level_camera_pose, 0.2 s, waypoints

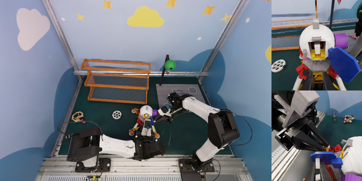R 133 697 339, -87 34 -36, -38 0 92, 6. L 74 717 328, 9 22 97, 99 4 -10, 19. Camera 882, 2 77 64, 100 -2 0
R533674335413534464462500592006 L518679332509522597599504490019

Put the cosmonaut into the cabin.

R533674335413534464462500592000 L519675332508520598600500492019
